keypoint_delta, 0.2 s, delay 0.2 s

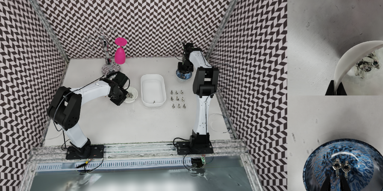R 290 826 712, 0 97 23, 100 2 -8, 16. L -123 823 477, 18 96 21, 60 -27 75, 6. Camera 891, 1 85 53, 100 -1 0

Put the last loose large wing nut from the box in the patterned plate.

R464450463503504487494503489 L500500500496502495503499504
